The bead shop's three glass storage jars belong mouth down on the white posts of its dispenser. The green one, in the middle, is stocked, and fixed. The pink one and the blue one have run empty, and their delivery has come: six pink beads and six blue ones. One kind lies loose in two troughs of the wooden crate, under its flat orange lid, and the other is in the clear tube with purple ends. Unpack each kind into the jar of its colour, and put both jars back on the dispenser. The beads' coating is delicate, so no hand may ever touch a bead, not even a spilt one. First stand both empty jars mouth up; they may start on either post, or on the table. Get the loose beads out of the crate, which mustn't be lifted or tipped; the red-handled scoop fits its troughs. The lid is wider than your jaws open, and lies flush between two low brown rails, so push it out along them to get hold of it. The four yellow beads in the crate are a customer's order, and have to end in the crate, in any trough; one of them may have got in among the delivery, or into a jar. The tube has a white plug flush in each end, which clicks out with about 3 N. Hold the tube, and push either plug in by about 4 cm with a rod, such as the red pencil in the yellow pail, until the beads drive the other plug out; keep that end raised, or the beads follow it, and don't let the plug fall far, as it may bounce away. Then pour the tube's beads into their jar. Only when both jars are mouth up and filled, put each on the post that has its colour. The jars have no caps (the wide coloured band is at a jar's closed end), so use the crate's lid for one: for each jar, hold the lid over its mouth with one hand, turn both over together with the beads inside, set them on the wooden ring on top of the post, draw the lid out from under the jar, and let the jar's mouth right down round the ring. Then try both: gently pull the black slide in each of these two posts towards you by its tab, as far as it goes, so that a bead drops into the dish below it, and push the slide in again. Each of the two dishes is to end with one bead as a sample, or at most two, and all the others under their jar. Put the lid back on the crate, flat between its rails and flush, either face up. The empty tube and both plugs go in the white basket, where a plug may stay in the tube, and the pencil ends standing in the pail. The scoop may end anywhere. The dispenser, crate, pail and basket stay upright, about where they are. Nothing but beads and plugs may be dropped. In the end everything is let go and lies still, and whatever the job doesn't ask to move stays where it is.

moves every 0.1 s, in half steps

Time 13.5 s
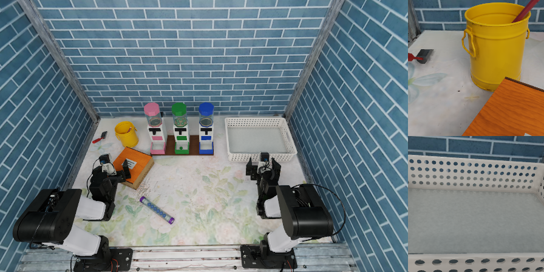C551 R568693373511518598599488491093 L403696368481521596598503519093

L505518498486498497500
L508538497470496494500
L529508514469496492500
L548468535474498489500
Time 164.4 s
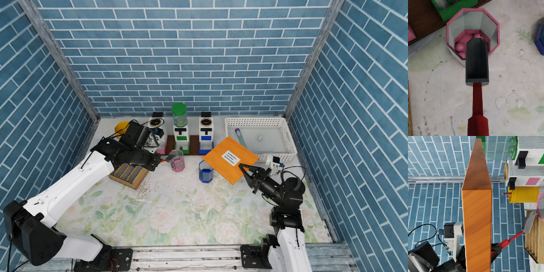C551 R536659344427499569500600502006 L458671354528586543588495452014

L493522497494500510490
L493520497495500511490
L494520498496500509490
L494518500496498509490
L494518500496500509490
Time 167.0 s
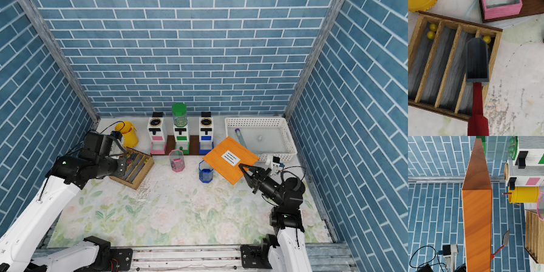C551 R536659344427499569500600502006 L427665346503582558599504488014

L415494491519466497490
L421496494519468497490
L420494495520468498490
L419494497522470498490
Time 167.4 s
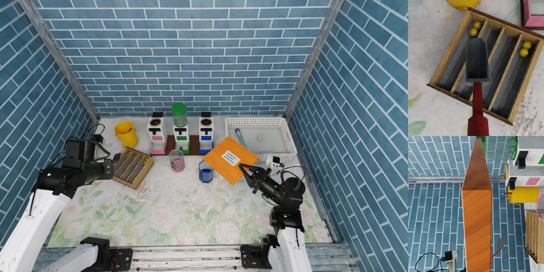C551 R536659344427499569500600502006 L414665344494578563600503506014

L425496500522472498490
L426504500524476499490
L427512505525478502490
L435512506523482501490
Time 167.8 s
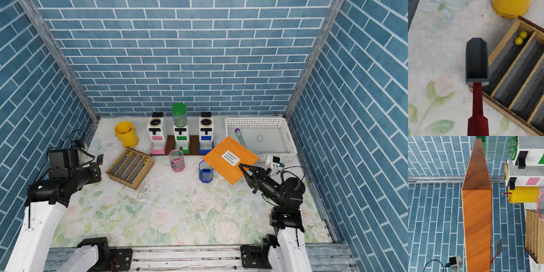C551 R536659344427499569500600502006 L400667342482573566597502525014

L446526510521488502490
L453538513520492504490
L459548511517494505490
L469556511516498504490
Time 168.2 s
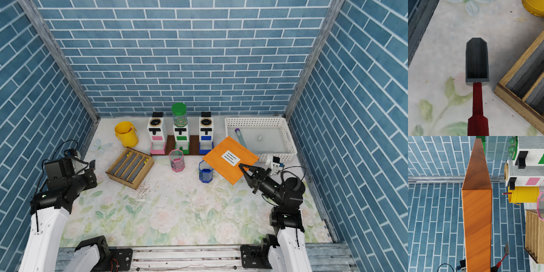C551 R536659344427499569500600502006 L390677340474570566594502534014

L479556515516500504490
L485562516516502504490
L489540517514502503490
L491540516514502503490
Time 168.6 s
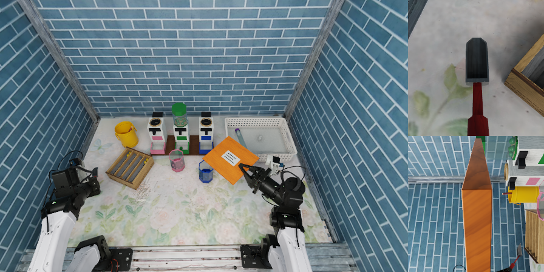C551 R536659344427499569500600502006 L389689339474571565594502535014

L493538517514502503490
L494554510510502502490
L494538509508500501490
L494526510510500502490
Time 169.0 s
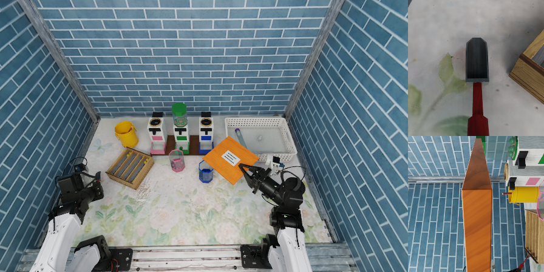C551 R536659344427499569500600502006 L389698339474571565594502535014

L495518513510500502490
L496524509508500501490
L498526506506500500490
L498520506506500500490
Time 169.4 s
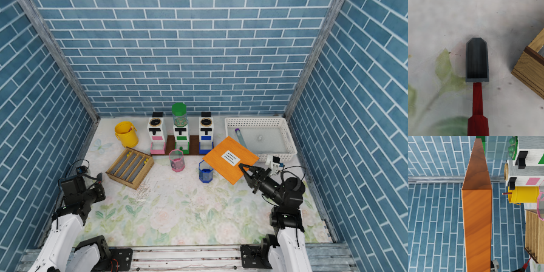C551 R536659344427499569500600502006 L389703339474571565594502535014

L497510507508500501490
L498508506506502500490
L498510504
L499516502504500500490
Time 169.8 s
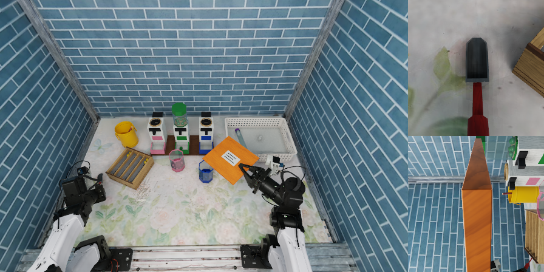C551 R536659344427499569500600502006 L389704339474571566594502535014

L500520500503500499490
L500514500
L499506502
L499506502
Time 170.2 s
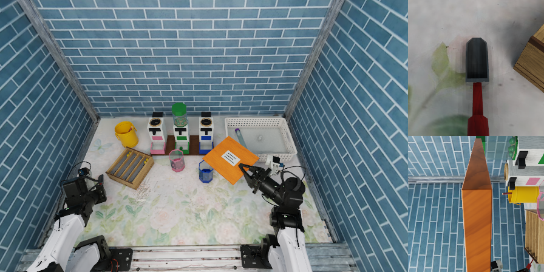C551 R536659344427499569500600502006 L389706339475571565594502535014

L499506502
L499506502
L500506500
L500504500
hold
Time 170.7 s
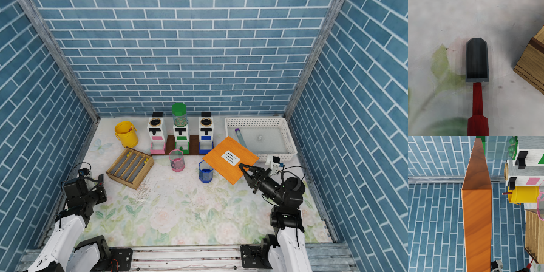C551 R536659344427499569500600502006 L388706339474570566594501535014

hold
hold
hold
L501502498500500500533
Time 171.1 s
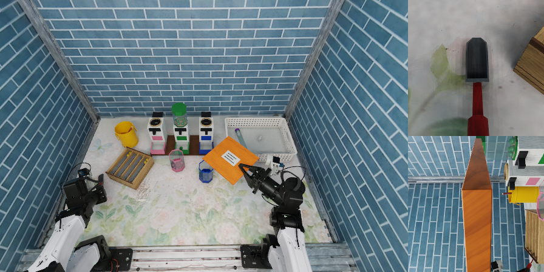C551 R536659344427499569500600502006 L388706339475570567594501535014

L501502498498500499533
L501500498498500499525
hold
hold
hold
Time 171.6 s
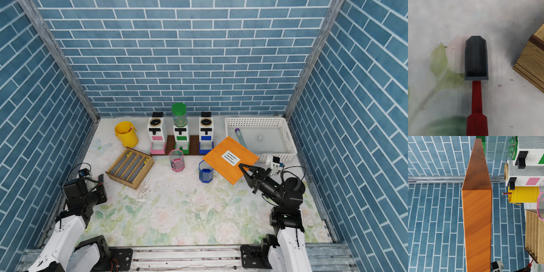C551 R536659344427499569500600502006 L389707339475570566594501535045

hold
R490490498507490499495 L508504475491500496500
R481480499515480495495 L519508449481500492500
R474482511512470496495 L522478451489502495500
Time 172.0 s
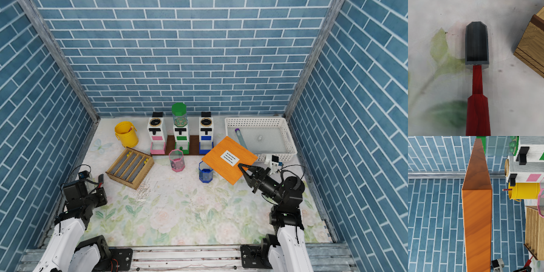C551 R535659344425499566500600502006 L390707335476573564594501535045

R470484520509464495495 L523446464500504500500
R472478521510466496495 L519436480506506502500
R469476522512464496495 L529434497509512504509
R466478521512460496495 L544440509512520503509
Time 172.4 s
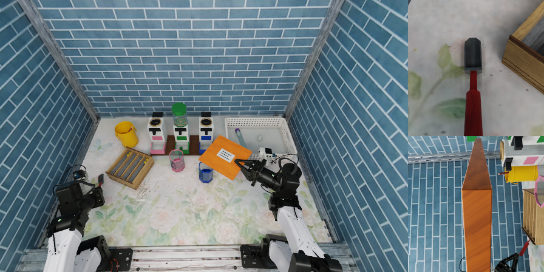C551 R532661350416502554500600497006 L393695333476568570595501532052

R466480519510462496495 L544452514509522504505
R467484523510460497495 L551460523514526503507
R465486527507456499495 L562466534514532503507
R469492522505462498495 L556474533512528503500
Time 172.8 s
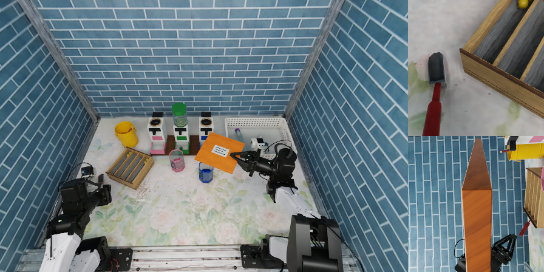C551 R528660357407502538500600496006 L402691335487565575599501517060

R472492521505466498495 L559470541519528501508
R473492519506468500495 L565468548522530500508
R474498522502470501495 L563470547522528500500
R480502518500476500495 L567474547522528500509
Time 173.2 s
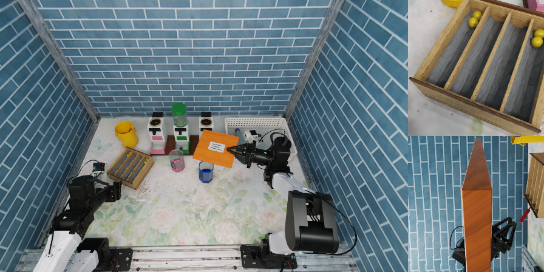C551 R525660362403501525501600498006 L412688340500560580600500500069

R483496510500482500495 L571476548522528498509
R484494507502484501495 L574478547522528498505
R486502503498488499495 L575482548522526498509
R489506500496492500495 L579480550523526496509
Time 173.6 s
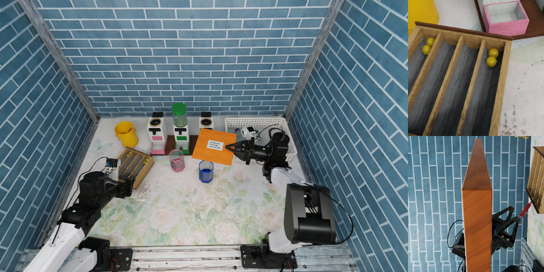C551 R524659364402501521501600500006 L424687346514554583599500483082

R491504496498494499495 L583478551526526495505
R493504497497494501495 L583480551526524493507
R493504497497494501495 L585482550527524492507
R492504499497494501495 L586484548527524492500
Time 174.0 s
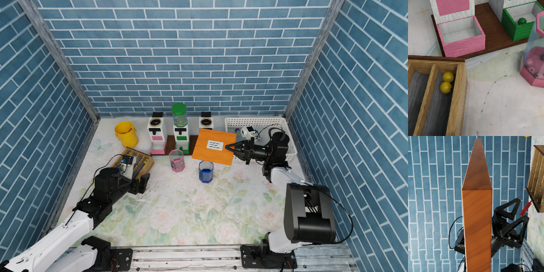C551 R524659363402501519501600500006 L437689352527550582595500469090

R492504499 L585492545525522491500
R496502498 L585500541523520490500
R498498499 L584512538519520490500
L558498528518514492500
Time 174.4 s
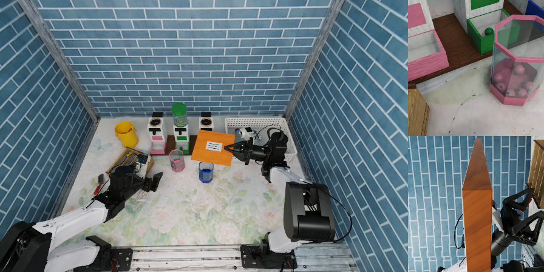C551 R523659363402500518500600498006 L449695358536547580591500459090

L550500525516510492500
L547498521516510492500
L551512519511510494500
L543514515509508495500
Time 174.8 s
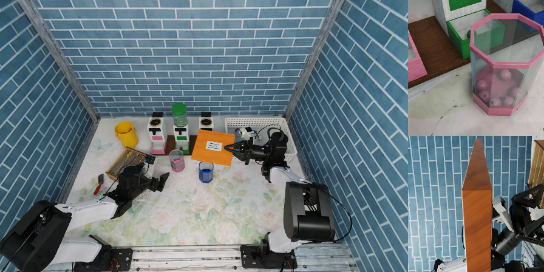C551 R523659363402500518500600499006 L455699360541546579589500454090

L537502515511508494500
L529490514511506494500
L525490512510504496500
L526490511509504495500
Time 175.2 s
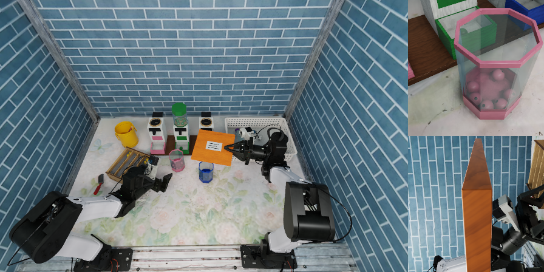C551 R523659363402500518500600499006 L457701361542545579588500453090

L526496511508504497500
L523496512506504496500
L523494512508504497500
L523492512508504497500
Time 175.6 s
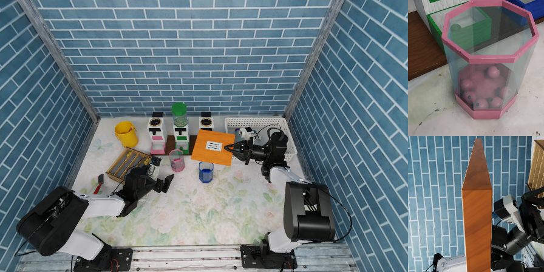C551 R523659363402500518500600499006 L459704361543546578587500452090

L521490511508504497500
L518486509508502497500
L515484510509502495500
L516484509508502497500
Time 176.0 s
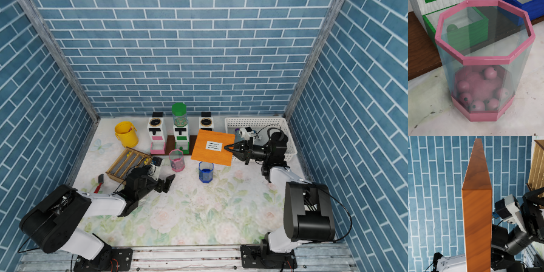C551 R523659363402500518500600499006 L460704361544545578587500451090

L514486508506502496500
L512486507506502496500
L510488506506502496500
L507492505
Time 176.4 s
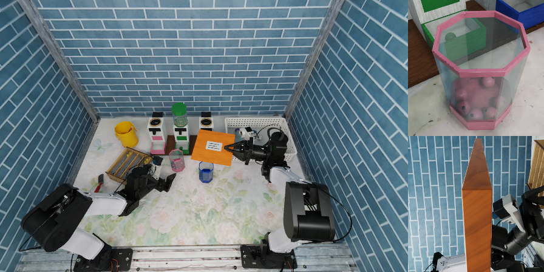C551 R523659363402500518500600499006 L461703362545543578587500450090

L506496502
L502496501
hold
hold
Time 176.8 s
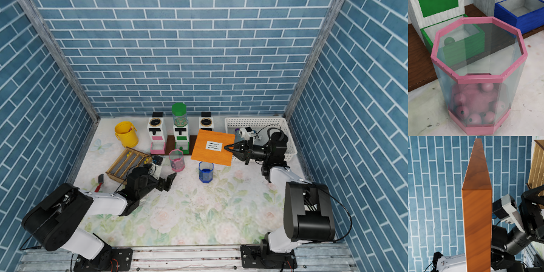C551 R523659363402500518500600499006 L462702363546542579587500450090

hold
L503500508
L508498516503498499500
L518510531
L525522540
L528530548
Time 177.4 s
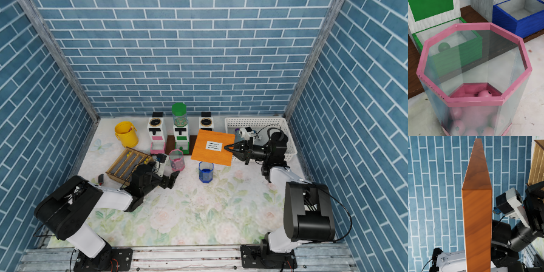C551 R523659363402500518500600499006 L465704366546542578586500449090

L528528553500498500500
L526522552
L523520548
L515518536
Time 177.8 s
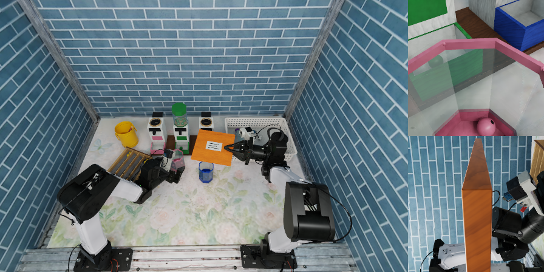C551 R523659363402500518500600499006 L470709375546542578586500449090

L510518528
L503512519
L500508515
L498506510
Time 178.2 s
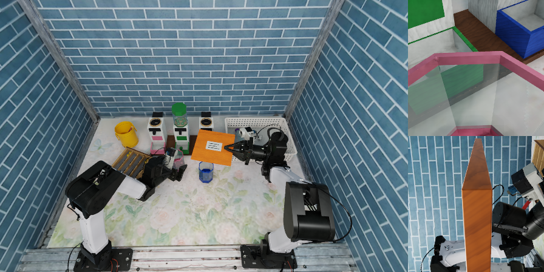C551 R523659363402500518500600499006 L472710379547541578586500449090

L496508505
L495508502
L493510501
L493508501497496503460
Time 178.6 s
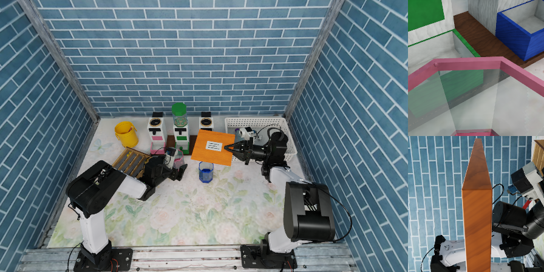C551 R523659363402500518500600499006 L473710379547541579586500449081

L493508501497496503460
L493508501497496503470
L496508498497498501477
L496508498497498501476
